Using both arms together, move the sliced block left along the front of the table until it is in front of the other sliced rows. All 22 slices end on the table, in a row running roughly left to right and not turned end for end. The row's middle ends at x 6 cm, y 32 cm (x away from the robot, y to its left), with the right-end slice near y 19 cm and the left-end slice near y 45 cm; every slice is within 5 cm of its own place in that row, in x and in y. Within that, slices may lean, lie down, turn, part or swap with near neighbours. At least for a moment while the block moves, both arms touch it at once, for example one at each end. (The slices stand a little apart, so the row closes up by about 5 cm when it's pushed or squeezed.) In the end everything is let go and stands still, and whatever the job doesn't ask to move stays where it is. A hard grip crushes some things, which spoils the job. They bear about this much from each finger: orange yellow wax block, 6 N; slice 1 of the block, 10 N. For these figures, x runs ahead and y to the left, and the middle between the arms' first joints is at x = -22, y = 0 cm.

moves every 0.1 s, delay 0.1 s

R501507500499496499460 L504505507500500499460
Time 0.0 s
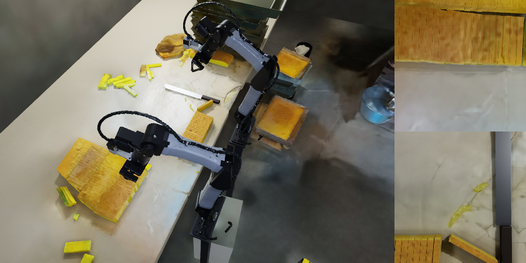C553 R493719515455587520539499592093 L437722378459590518536498593093

R502513500499493497460 L509511514500501497460
R504524499498486495462 L516519525500501495460
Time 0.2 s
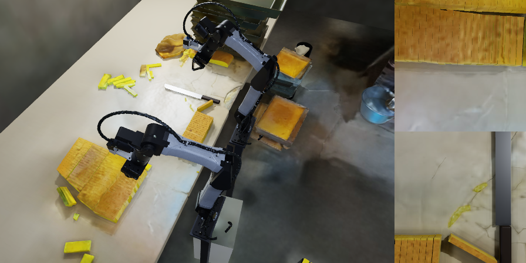C553 R493719515456587520538498593064 L437723379460590518537498593064

R505530499497481494481 L522523531501501494460
R506538499495475493491 L528527538501500493460
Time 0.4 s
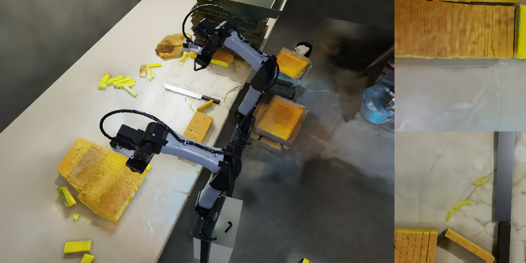C553 R494724515458589517533498594041 L440727384465592519540497592035

R506543497495469493500 L531531543501499492475
R505548497494466492500 L532534547501498491493
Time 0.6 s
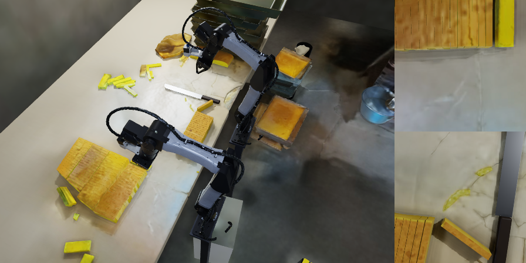C553 R496730516461592511523498597036 L445732391470593520543495590004

R505549495494464492500 L531536548501496491500
R505548495494463492500 L529536547502495491500
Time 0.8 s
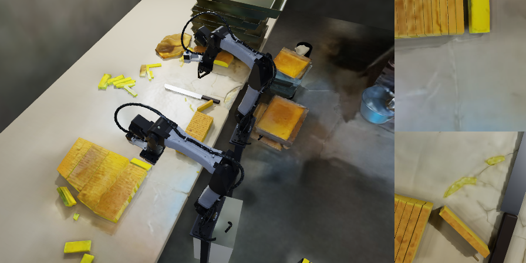C553 R497738517467594502508501600036 L451738400477595521546492588000

R507548495493463493500 L528537548502495490500
R508548496493464492500 L527539550501495489500
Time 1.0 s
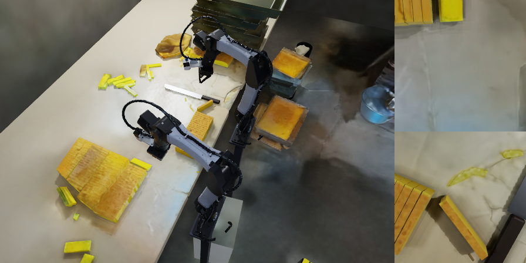C553 R498747517473596494492503600036 L457744408482596521547490588000

R509548496493464492500 L528540552501496489500
R509545495493466493500 L527537549501497489500
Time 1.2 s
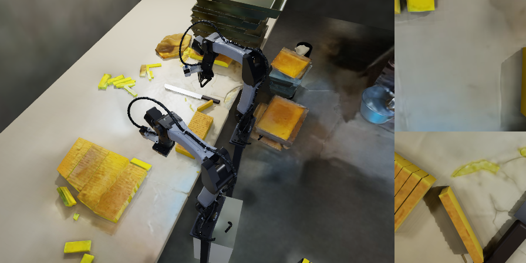C553 R499755517479597488475507597036 L462751416487597520547488587000

R511542496493469493500 L526534545502497490500
R512535497495474493500 L522528538502497491500
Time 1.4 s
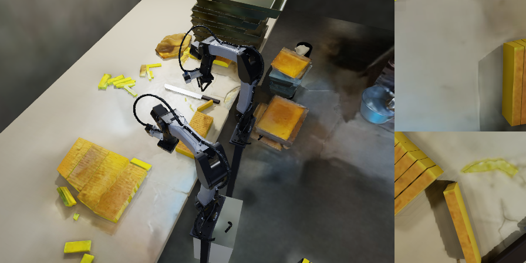C553 R500762517485597481460511591036 L466757424492598520547486587000

R512530497495477493500 L521524533502497492500
R511523496496482494500 L516519525501497493500
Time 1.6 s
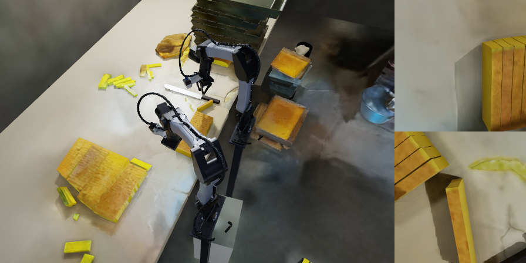C553 R501768518491597478450514585036 L470761430496598521547483587000

R511518495496485494500 L514515518500497494500
R510511494496490495500 L509510509500498495500
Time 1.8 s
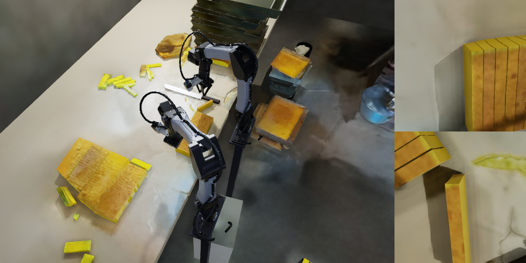C553 R501771518494597478443515581036 L472764435499598522546481587000

R509506493496494496500 L507506503499498497500
R508503492495497497500 L505503500499498498500
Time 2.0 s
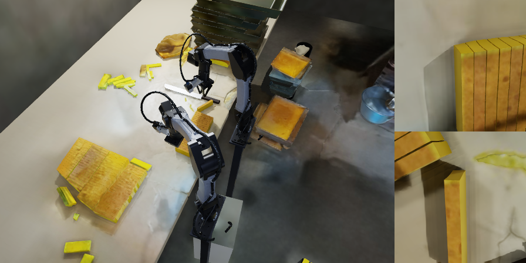C553 R502773519496597478440515578036 L473765437500597523545480587000

R508502491495498496500 L505503498498499498500
R508502490495498496500 L505504497498499498500
